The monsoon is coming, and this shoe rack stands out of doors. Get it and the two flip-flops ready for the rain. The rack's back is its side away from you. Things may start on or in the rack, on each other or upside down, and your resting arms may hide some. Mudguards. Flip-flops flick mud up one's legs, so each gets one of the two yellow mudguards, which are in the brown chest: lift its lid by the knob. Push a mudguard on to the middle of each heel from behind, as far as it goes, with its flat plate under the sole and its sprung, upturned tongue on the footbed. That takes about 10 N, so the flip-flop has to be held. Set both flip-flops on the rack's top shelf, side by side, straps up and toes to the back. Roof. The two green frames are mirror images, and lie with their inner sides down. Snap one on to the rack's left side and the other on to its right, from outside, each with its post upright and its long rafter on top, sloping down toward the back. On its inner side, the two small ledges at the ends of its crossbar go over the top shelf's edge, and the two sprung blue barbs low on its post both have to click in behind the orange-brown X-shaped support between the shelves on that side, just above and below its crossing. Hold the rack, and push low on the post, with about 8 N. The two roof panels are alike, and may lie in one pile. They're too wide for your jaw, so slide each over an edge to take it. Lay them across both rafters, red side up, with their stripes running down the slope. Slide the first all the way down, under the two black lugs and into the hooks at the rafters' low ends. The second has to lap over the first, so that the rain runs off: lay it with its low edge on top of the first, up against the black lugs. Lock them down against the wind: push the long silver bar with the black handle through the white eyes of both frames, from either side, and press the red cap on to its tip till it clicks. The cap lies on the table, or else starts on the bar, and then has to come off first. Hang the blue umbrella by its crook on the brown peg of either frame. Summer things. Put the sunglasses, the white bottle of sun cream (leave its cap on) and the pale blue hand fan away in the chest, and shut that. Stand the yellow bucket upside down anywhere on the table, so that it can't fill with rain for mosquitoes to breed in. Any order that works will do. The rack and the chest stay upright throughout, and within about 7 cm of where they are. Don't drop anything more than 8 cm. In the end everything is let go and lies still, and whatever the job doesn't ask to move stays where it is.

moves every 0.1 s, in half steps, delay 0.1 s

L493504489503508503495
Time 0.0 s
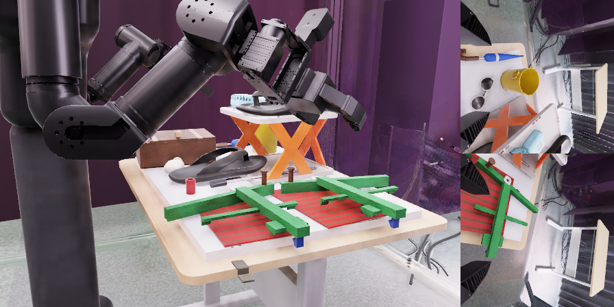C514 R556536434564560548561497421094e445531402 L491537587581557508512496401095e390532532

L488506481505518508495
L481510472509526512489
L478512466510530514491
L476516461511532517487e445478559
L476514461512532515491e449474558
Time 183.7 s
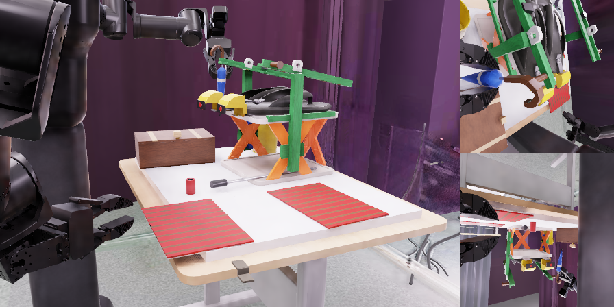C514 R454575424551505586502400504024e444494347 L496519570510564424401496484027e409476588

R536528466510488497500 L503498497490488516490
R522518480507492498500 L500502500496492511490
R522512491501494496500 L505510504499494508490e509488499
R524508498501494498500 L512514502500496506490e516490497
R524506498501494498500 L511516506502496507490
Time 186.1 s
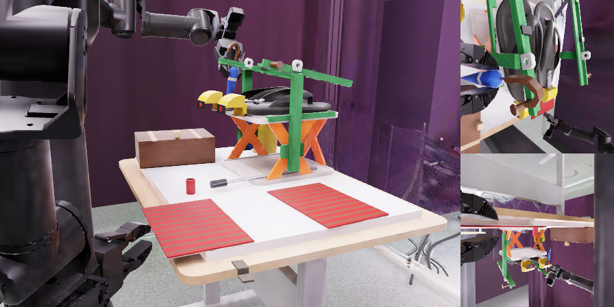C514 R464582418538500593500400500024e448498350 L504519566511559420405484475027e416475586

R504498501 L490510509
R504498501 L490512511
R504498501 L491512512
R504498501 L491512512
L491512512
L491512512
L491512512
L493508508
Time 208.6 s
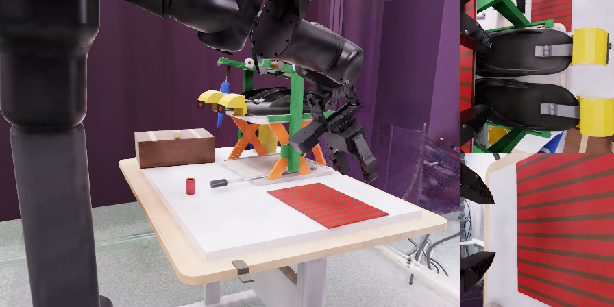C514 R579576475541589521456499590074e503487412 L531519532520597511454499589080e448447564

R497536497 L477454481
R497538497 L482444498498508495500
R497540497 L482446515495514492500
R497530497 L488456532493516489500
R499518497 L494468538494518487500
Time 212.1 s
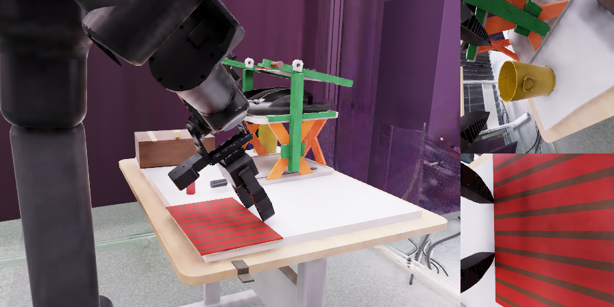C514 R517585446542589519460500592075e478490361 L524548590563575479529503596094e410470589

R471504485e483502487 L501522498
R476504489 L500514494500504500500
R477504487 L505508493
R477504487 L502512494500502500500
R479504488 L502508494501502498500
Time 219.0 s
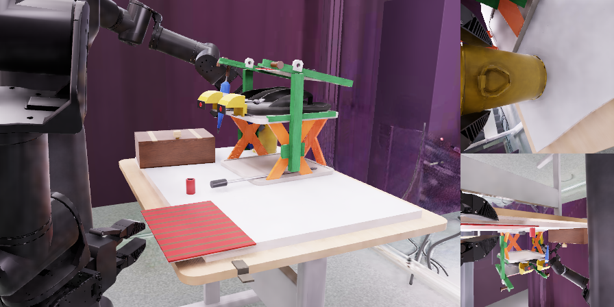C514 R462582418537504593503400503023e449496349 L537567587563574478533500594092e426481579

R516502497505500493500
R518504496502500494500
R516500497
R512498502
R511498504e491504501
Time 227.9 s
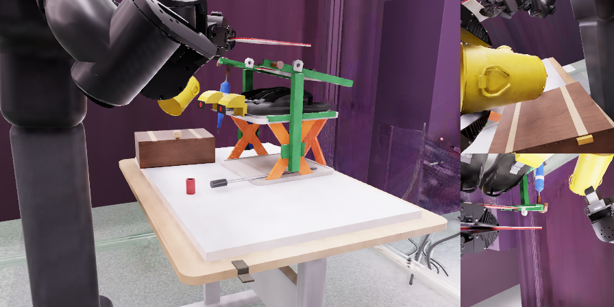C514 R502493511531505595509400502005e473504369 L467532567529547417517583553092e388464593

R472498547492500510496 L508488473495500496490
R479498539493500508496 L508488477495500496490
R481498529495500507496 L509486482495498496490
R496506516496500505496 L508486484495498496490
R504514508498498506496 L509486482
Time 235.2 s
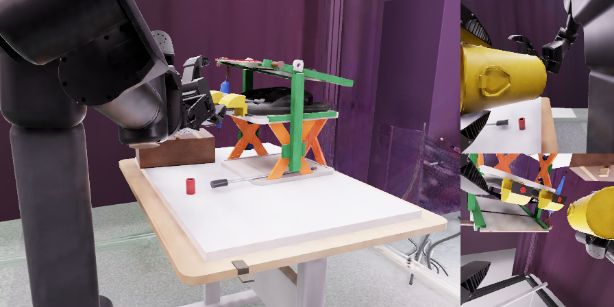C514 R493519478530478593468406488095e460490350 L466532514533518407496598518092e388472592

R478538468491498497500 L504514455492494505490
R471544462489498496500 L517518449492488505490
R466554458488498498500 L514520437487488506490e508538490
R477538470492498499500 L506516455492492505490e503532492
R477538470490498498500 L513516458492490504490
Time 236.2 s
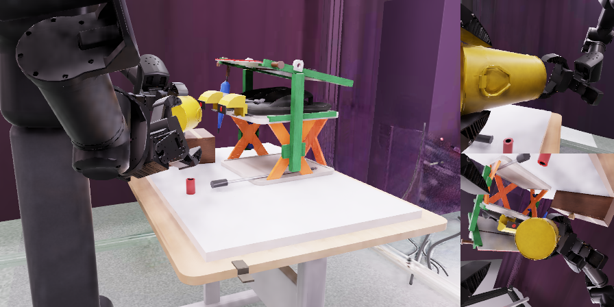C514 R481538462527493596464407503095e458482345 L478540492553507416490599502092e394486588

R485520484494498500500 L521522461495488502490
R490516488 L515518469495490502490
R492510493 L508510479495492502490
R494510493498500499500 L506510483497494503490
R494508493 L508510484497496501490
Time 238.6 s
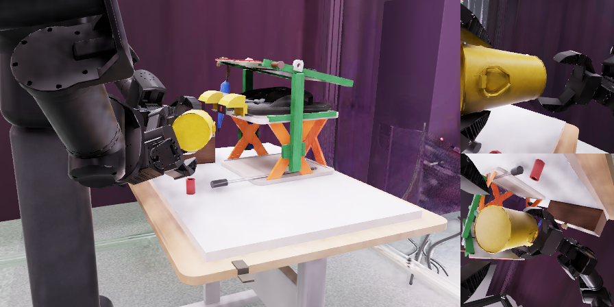C514 R479544465525499597464407508095e457485346 L486545482565503424489599495092e399496582

R511494521
R510498525
R510496525
R507498515
R506498513
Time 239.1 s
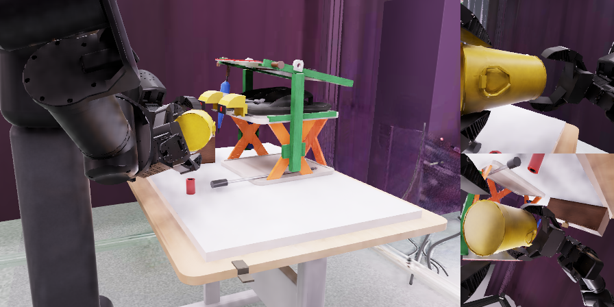C514 R481543470525498597464407507095e457489348 L486545482565503424489599495092e399496582

R506500513
R506498513
R507500511
R509498512
R508498514
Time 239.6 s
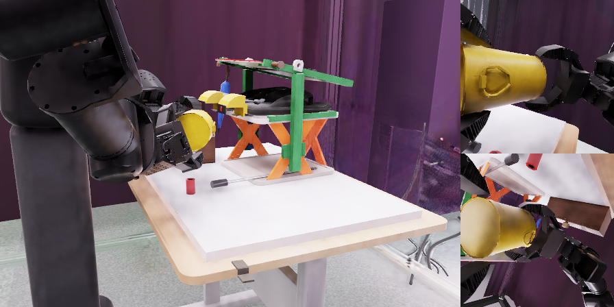C514 R482544473525498597464407508095e457491349 L486545482565503424489599495092e399496582

R505498510
R503500503501500498460
R504500499501500498460
R504500501501500498460
R502498501500500500460
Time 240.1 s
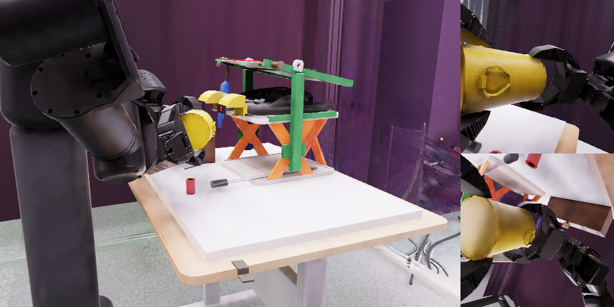C514 R482544474525498597463407507087e457492350 L486546482565503424489599495092e399496582

R502498501500500500460
R502498501500500500460
hold
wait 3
L500500500500500500514
hold
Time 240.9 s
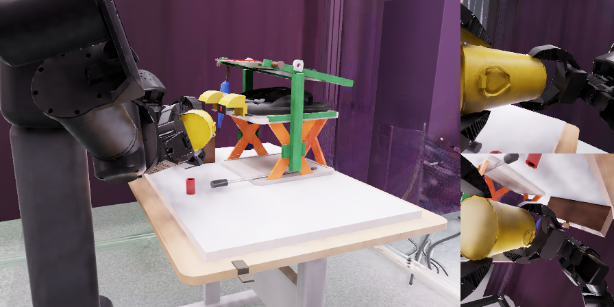C514 R482544474524498597463407508088e457492350 L486545482565503424489599495092e399496582

hold
hold
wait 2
R507500492 L492502510
R514502484 L484500520
R522502474 L474502529
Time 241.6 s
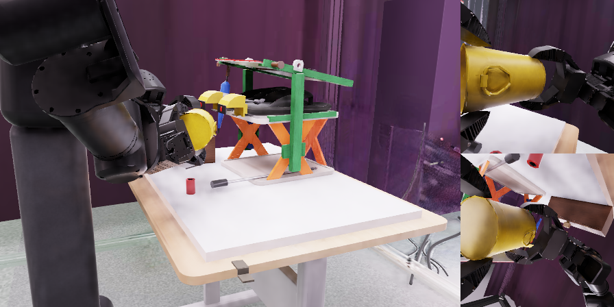C514 R484543473525498597463407507088e458491349 L485545484565503424489599495094e397496582

R526502469 L471500532
R546508472494498498490 L484502522498498506500
R561514478489496496490 L495502507494494511500
R559510483489496494490 L499500502494496511500
R556512499488494493490 L499502504493494512460
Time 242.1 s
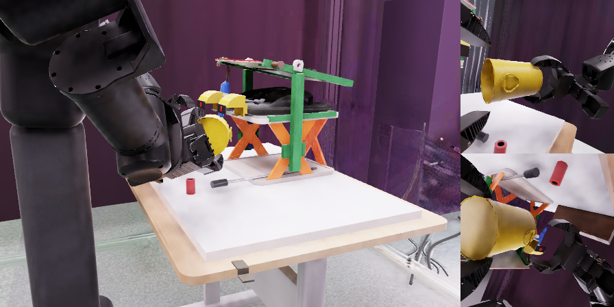C514 R495546467523503597462408512088e462486349 L481546487567504426484598491094e393493584

R561518514483492494490 L502504505490492516460
R572516518481494493490 L501504504489492519460
R551510512488496493490 L501502504493494512467
R551510512486496493490 L499502502493494512484
R559520513479494494490 L499508502489492517492
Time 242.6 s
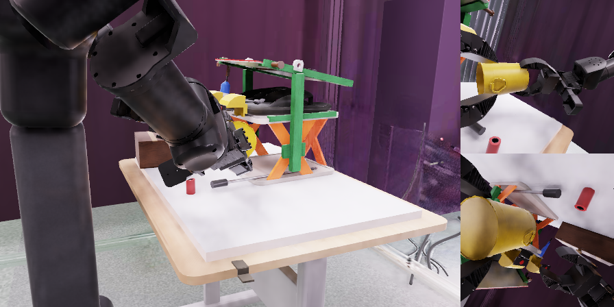C514 R508551470517518597457413523088e468486352 L482546488571508430471594482044e392493584

R574512514479494492490 L499508502489492519500
R574512508473494492490 L497514501487490525500
R574514502465494491490 L498516499483486528500
R569506493463496491490 L495520496483486528500
R560502488465498491490 L493522495483488528500
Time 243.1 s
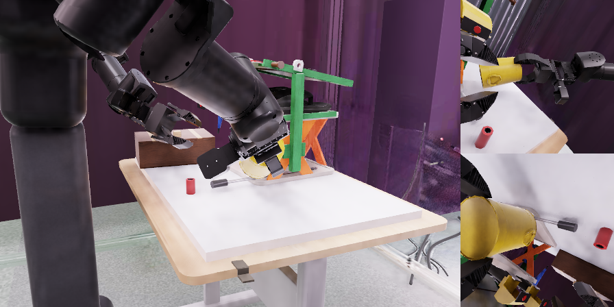C514 R525556471513544589451425544088e475487357 L481551488575516436454582466042e390494584

R549500482464498493490 L494522493483488528500
R544498480463498495490 L494524493483486530500e484516490
R541496476463498495490 L493526491483486530500e485518488
R535494474464500493490 L493528491483486530500
R530494470464500493490 L491528488483488528500
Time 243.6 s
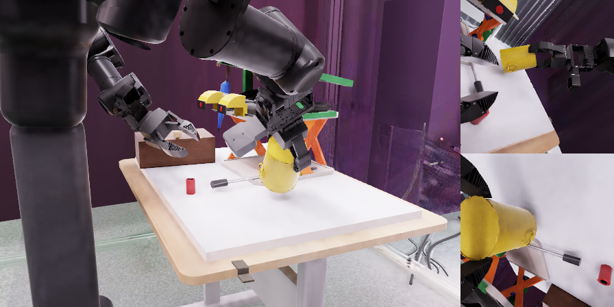C514 R536557464515572568447448567088e483484362 L480558487577528442439560448042e388498582

R526496471463500495490 L491528490483488528500
R526496469463500495490 L490530492483488530500
R526494469463500495490 L490530492483486528500
R524496468463502497490 L490532492483486528500
R524496470463500497490 L488532491481486527500
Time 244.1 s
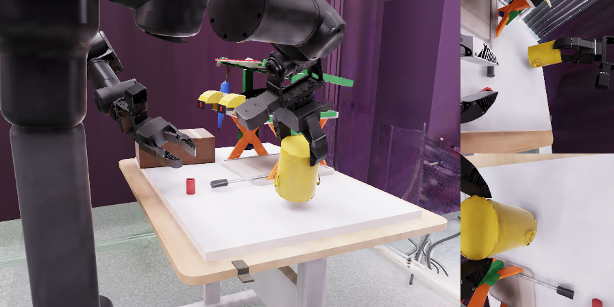C514 R542556455519590539446477581088e490483369 L477566485575539446434533432042e387501580

R523502472467500497490 L489532494483488528500
R522506474470500495490e522508540 L489534496483488530500
R514518480477500498490 L492526497485488524500e487514489
R507522492489500500490 L492522499489490517500e486512491
R506522489492502499490 L494518500493492514500
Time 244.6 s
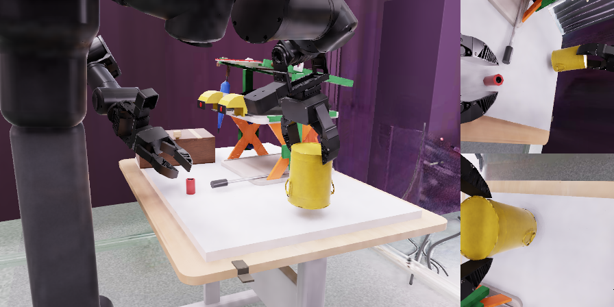C514 R546559449521596517446497584088e495484378 L474573483570548448437507422042e386504577

R503514492494500500490 L497510501497496508500
R501514498 L501504503499498504500
R501514498 L499504502
R498516499 L500504500497498503500
R498518499 L498504499
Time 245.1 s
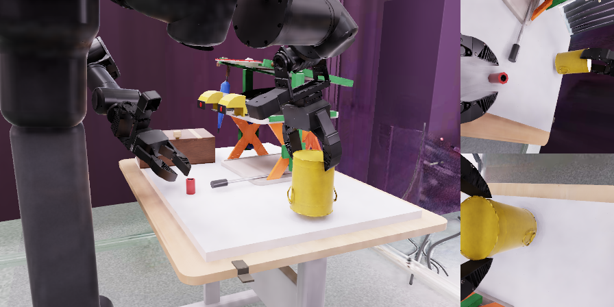C514 R547562448521597515446499584088e495485379 L474575483569550448439502421042e386504577

R498518499 L499504502499498504500
R498516499 L499504502498498506500
R498510499500500500514
R498506499500500500507
R499504497500500500506
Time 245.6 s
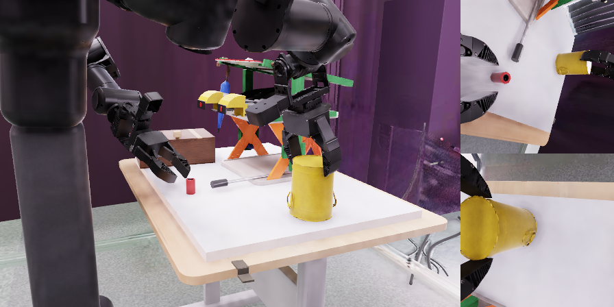C514 R547564449521597515445499584090e495486380 L473576484568552448440500420042e386505577

R499502496
R499502496
hold
R499504497
R499504497
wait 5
L509508493
L520514486
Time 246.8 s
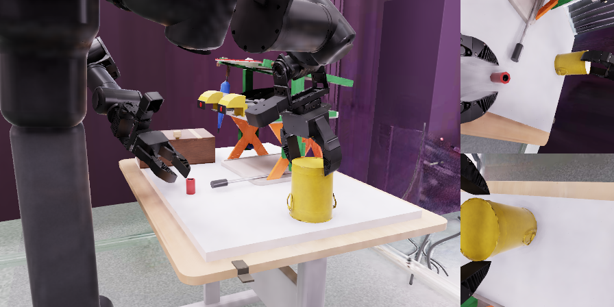C514 R547564448521597515446499584094e495486379 L474576483568552448440500420042e386505576

L522516487
L519516490
L514514490
L508508495
L507506498
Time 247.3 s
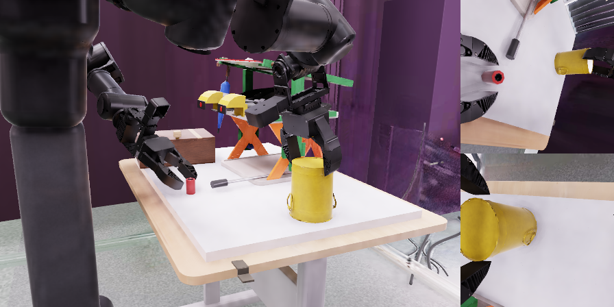C514 R547564448521597515446499584094e495486379 L478579480568552448440500420042e390509573

L510508497
L510508495
L508508495
L508508495
L508506496
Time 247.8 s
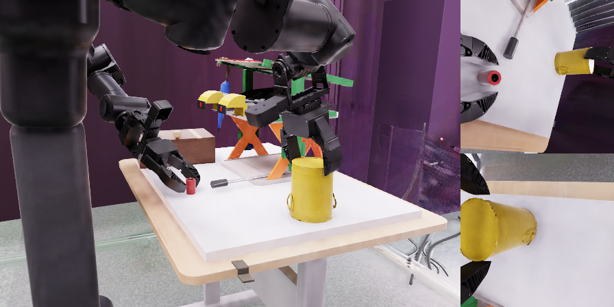C514 R547564448521597515446499584094e495486379 L480581478568552448440500420042e391510572

L504504499500500500460
L501502503500500500460
L499502502500500500468
L500502500501500498478
L500502500501500498478
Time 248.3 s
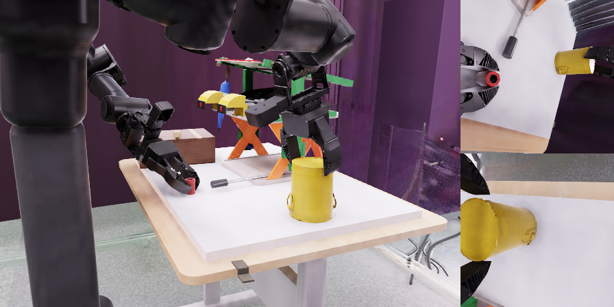C514 R547564448521597515446499584094e495486379 L481581478568551448439500420023e392510572

L500502500500500500478
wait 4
R498482499 L497472501
R495466496 L497442501
R497450497 L508412514504506499490
R496444499 L511400523509512499490
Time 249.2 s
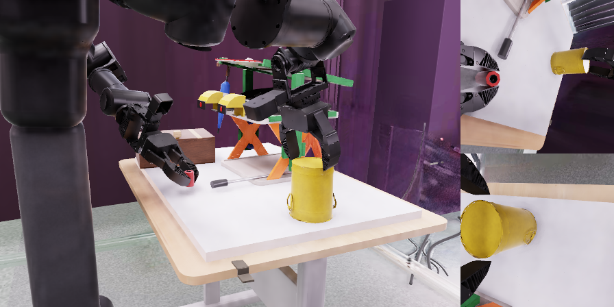C514 R545559447521597515446499584094e495484378 L480572479566554447438499422023e391507575

R492450505 L518402528508512496490
R486460510501498496500 L514418526508512496490e499462527
R481464512499496496500 L513428528510512497490e498464523
R486474508 L512448519507506498490
R479482516501496496500 L512448519507506498490
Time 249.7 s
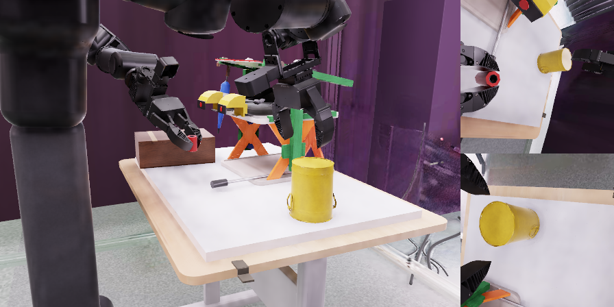C514 R542549449523596515444500583094e495481375 L483553485561557445430505428023e392496583

R468484522502494494500 L508440524509510499490
R457484529503490492500 L516424531510512497490
R472490519502494494500 L511448521505508498490
R471496521501494496500 L513448522506506496490
R467498526500494494500 L506442524509510499490
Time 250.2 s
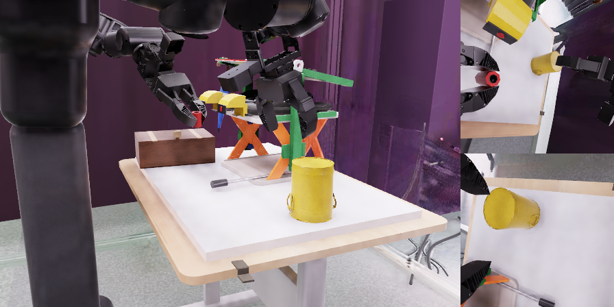C514 R534547454527595517440502580094e493482373 L483541490555561443424508435023e395488587

R459500532502492494500 L517426530510512497490
R468502522501494496500 L513448522507508498490
R472506524501496496460 L514450526508506496490e502482505
R469510531502494494460 L509442529509508499490e504476508
R459512536501492496460 L517430534510508495490
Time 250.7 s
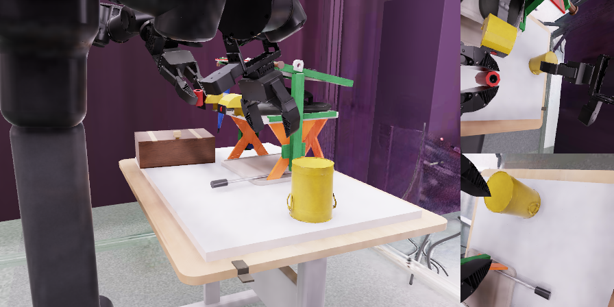C514 R526548461531593520437504577075e493485374 L485526496549565443419512443023e396480589

R472508524501496498460 L514450524506506496490
R475512527501498496473 L515454529506506496490
R475518533501498496484 L514448537510508497490
R464524540503494499493 L524436545513506494490
R478514524 L519456530508504495490
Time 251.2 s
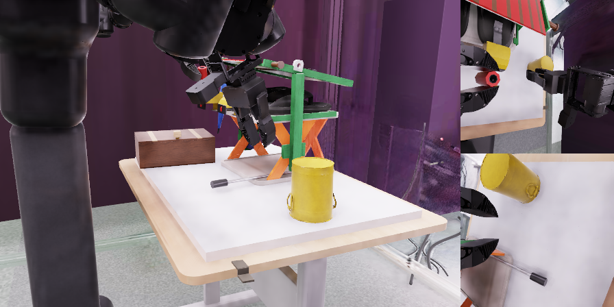C514 R520552469533592522435505576033e492490378 L488513504546569444414517451023e397473591

R477518523501498498500 L521458535507504494490
R476522532501500496500 L520454545508504495490
R465530536503498497500 L529446555511502493490
R478518524 L519464537508502496490
R473520520504500499500 L522468540507500494490
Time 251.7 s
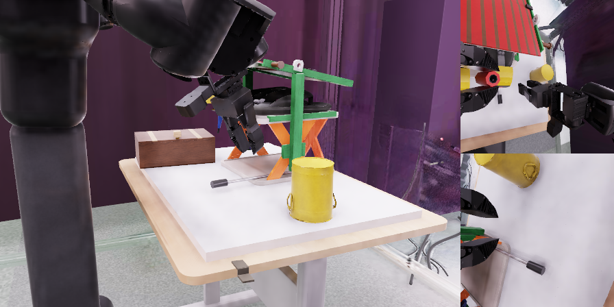C514 R514557475535591524434506575033e491496382 L492503513546571446413523456023e397467592

R471524526505504498500 L526468552509502493490
R458532527504502499500 L532464563510500491490
R472520519 L521476542507500494490
R471518511504504499500 L525482541507498498490e511502500
R466520511508508496500e468534495 L535482551510498502490e525504496
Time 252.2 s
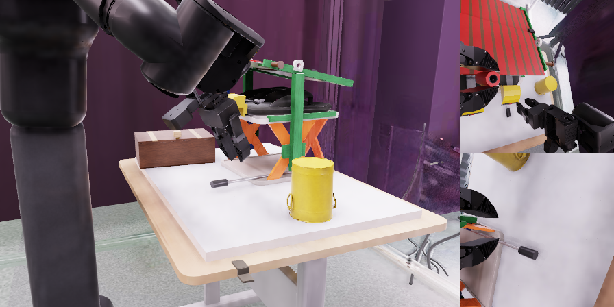C514 R508563480539588526437504578033e487502383 L498496525548573451414530459023e397464592

R449528511509508499500e462538494 L543478558512498502490
R467518509506506500500 L528484540508498501490
R466518505506506500500 L534494536510496508490
R463520503509512499500 L546500544513494516490
R447526500510510502500 L551498546513492516490
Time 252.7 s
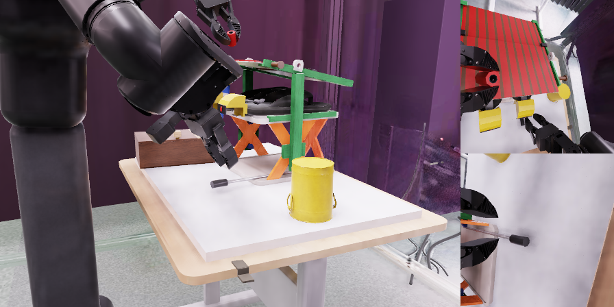C514 R499568482543586529444500583033e480508381 L507494537544581460413528460023e406462591

R461518501508508501500 L547502541513492517490
R473512499504506501500 L542506530513494517490
R483508500 L536506524512494515490
R485506501503502499500 L528506521509494512490
R493502502 L516502514504496506490
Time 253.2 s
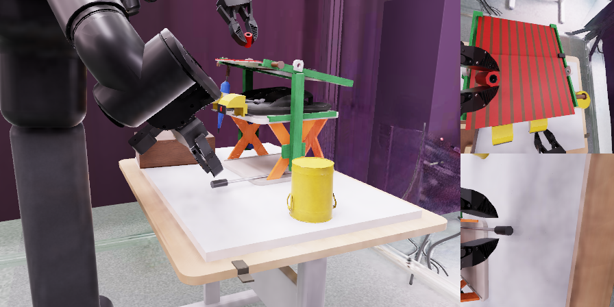C514 R493571482545584531448496586033e474511379 L517495544533590471411519458023e420457587

R491504501 L512502513504496506490
R496502501502502501500 L514502514504496506490
R493502502 L516502510504498506490
R493502502 L513502511504498506490
R495500502 L510502508
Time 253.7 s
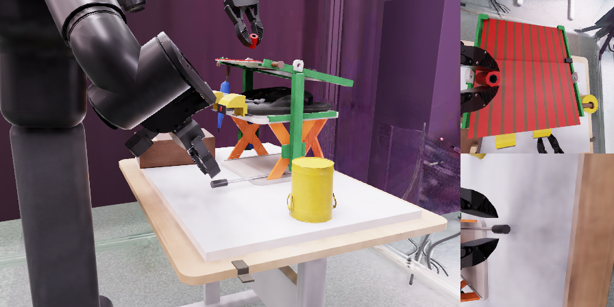C514 R492572481545584531449495586033e473512379 L520496547529592474411516457023e425455584

R497500503 L510502508503498503490
L512502509504498506490
L510500508
L504500506e505506498
L501500504
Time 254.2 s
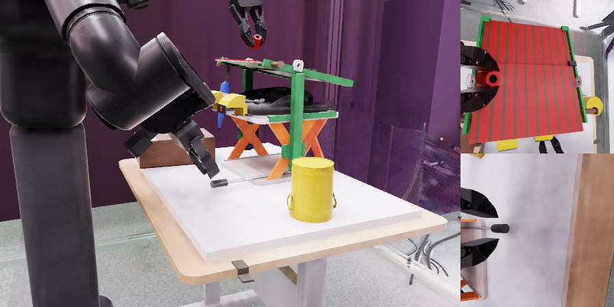C514 R491572482545584531449495586033e473512379 L522496548526594477411514456023e428453582

hold
hold
hold
R507514505501502498500
R512524509
R510526508
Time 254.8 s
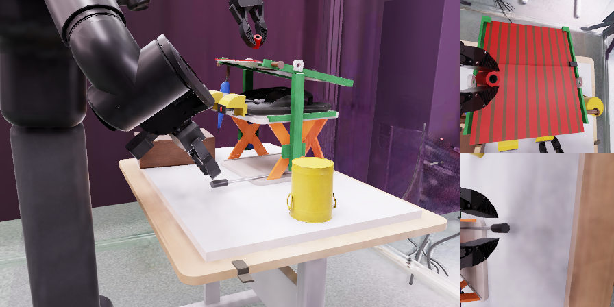C514 R492575483546583531450495586033e472513380 L522496548526594476411514456023e428454582

R508514503
R508510503
R507512505
R506512507
R506510507
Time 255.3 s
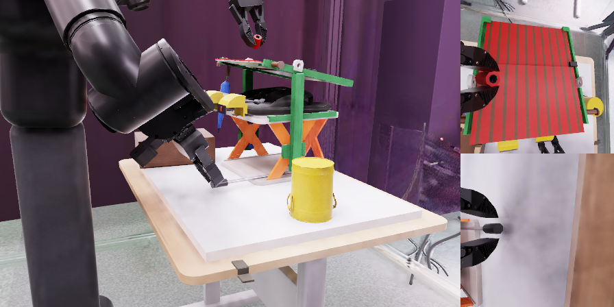C514 R494579484546583531450495586033e472514381 L522496548526594476411514456023e428454582

R507510505
R507510505
R507510505
R505504504502500501467
R504500501502500501467
